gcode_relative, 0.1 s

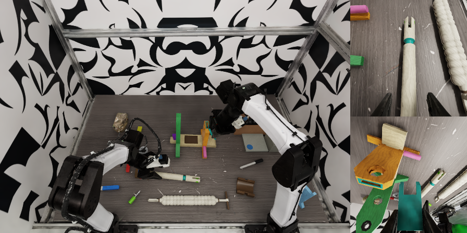R 341 -95 205, 2 33 -94, -96 -25 -11, 31. L 233 128 60, -5 -67 -74, -100 9 -1, 47. Camera -126 59 882, 63 0 -78, 0 -100 0

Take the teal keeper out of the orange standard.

T1 G91 G1 X-7.4 Y-1.4 Z-10.7 A-3.4 B-1.2 C1.6 S17.9
T2 G91 G1 X0.0 Y0.0 Z0.0 A0.0 B0.0 C0.0 S48.0
